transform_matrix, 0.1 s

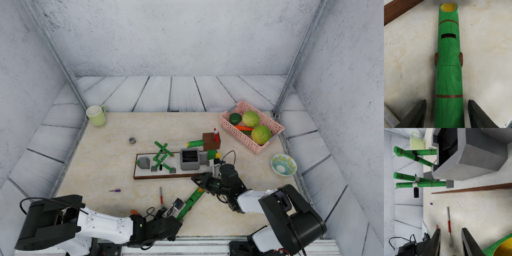R 261 -79 82, 44 80 -41, 0 -46 -89, 26. L 125 0 22, 53 -44 -73, -66 -75 -2, 54. Camera -127 -64 881, 65 0 -76, -1 -100 0
right matrix: 0.898 -0.003 0.440 0.261 -0.393 -0.456 0.798 -0.079 0.198 -0.890 -0.411 0.082; gripper: 0.026
left matrix: 0.535 -0.661 0.525 0.125 -0.490 -0.750 -0.444 0.000 0.688 -0.020 -0.726 0.022; gripper: 0.054

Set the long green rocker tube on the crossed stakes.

right matrix: 0.898 -0.003 0.440 0.261 -0.392 -0.456 0.799 -0.079 0.199 -0.890 -0.410 0.082
left matrix: 0.529 -0.661 0.532 0.133 -0.468 -0.750 -0.467 -0.011 0.708 -0.001 -0.706 0.023
